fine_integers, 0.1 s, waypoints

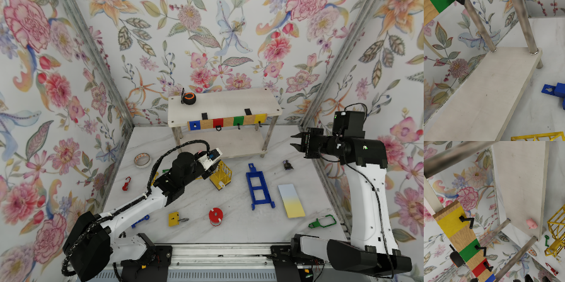R 313 -266 363, 67 39 -63, -71 8 -70, 23. L 320 24 252, 70 -67 -27, -71 -59 -39, 45. Camera -110 31 878, 64 1 -77, 0 -100 -1
31334,-26576,36337,-16735,15348,-3177,2265,32036,2420,25212,19494,-13073,17588,4526

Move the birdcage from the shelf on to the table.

31334,-26576,36334,-16722,15259,-3189,2372,29952,4204,18528,19061,-10069,15061,4492
